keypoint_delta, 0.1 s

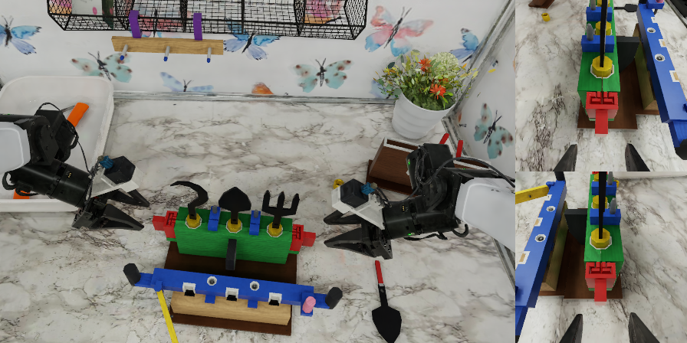R 164 583 312, -82 57 8, 9 -1 100, 41. L -170 586 337, 82 57 -7, -9 1 -100, 42. Camera 698, 5 80 60, 100 -6 0

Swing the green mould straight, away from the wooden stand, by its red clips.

R500502499500500494500501503 L500501500500500499500500499
